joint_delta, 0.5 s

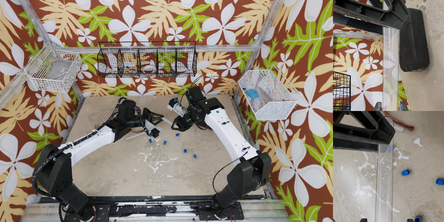R joints 21 90 92 -65 -26 -18, 317 -107 241, 21 55 -81, 73 -64 -24, 34. L joints -32 95 70 3 32 94, 365 -38 241, 36 -87 -32, -27 23 -93, 13. Camera -124 -64 874, 65 0 -76, -2 -100 -1

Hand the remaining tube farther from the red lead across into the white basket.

R501502502498501498466 L499499505501495494531
